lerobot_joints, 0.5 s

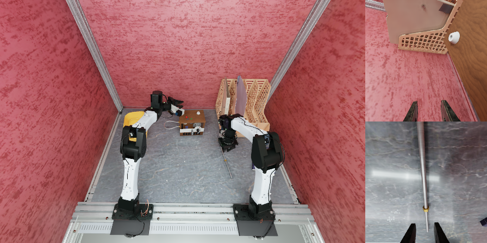R joints 16 118 91 -76 -2 7, 323 -211 68, -21 -3 -98, 14 -99 0, 22. L joints -10 131 109 1 49 94, 581 66 215, 46 -86 -24, -30 11 -95, 30. Camera -119 63 891, 63 -1 -77, 0 -100 1
{"right_j1.pos": 15.8, "right_j2.pos": 117.6, "right_j3.pos": 91.0, "right_j4.pos": -75.7, "right_j5.pos": -1.6, "right_j6.pos": 7.1, "right_grip.pos": 24, "left_j1.pos": -10.4, "left_j2.pos": 131.3, "left_j3.pos": 108.6, "left_j4.pos": 1.4, "left_j5.pos": 49.0, "left_j6.pos": 94.1, "left_grip.pos": 33}

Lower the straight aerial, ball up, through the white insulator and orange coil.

{"right_j1.pos": 15.8, "right_j2.pos": 118.2, "right_j3.pos": 91.1, "right_j4.pos": -75.7, "right_j5.pos": -1.6, "right_j6.pos": 7.1, "right_grip.pos": 24, "left_j1.pos": -10.4, "left_j2.pos": 131.3, "left_j3.pos": 108.6, "left_j4.pos": 1.4, "left_j5.pos": 49.0, "left_j6.pos": 94.1, "left_grip.pos": 32}
